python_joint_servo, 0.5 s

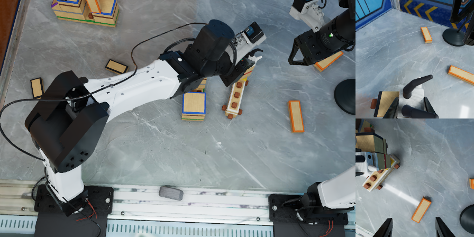R joints 4 99 98 -80 -11 -24, 343 -243 195, 13 19 -97, 49 -86 -10, 49. L joints -48 110 77 2 11 6, 354 -124 151, 42 -75 -51, -87 -50 0, 30. Camera -30 42 792, 32 0 -95, 4 -100 1
right.servo_j([0.076, 1.736, 1.713, -1.394, -0.191, -0.413])
right.gripper.move(0.049)
left.servo_j([-0.831, 1.927, 1.343, 0.034, 0.196, 0.111])
left.gripper.move(0.030)

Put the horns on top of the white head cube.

right.gripper.move(0.050)
left.servo_j([-0.829, 1.932, 1.294, 0.122, 0.198, 0.108])
left.gripper.move(0.000)
